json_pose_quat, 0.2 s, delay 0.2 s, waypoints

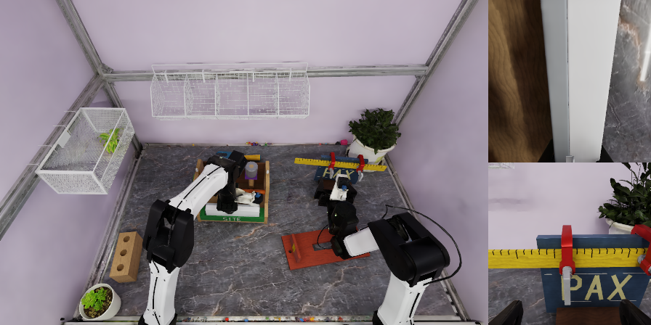R 457 -247 131, 99 -14 0, -14 -99 0, 80. L 383 127 77, 2 -1 -100, -100 4 -2, 23. Camera -60 60 872, 64 1 -77, 0 -100 -2
{"right": {"position": [0.457, -0.247, 0.131], "rotation": [0.048, 0.706, -0.051, 0.705], "gripper": 0.080}, "left": {"position": [0.383, 0.127, 0.077], "rotation": [0.004, -0.692, 0.722, -0.012], "gripper": 0.023}}

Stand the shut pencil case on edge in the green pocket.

{"right": {"position": [0.472, -0.247, 0.131], "rotation": [0.043, 0.709, -0.051, 0.702], "gripper": 0.022}, "left": {"position": [0.383, 0.127, 0.097], "rotation": [0.004, -0.690, 0.724, -0.010], "gripper": 0.029}}
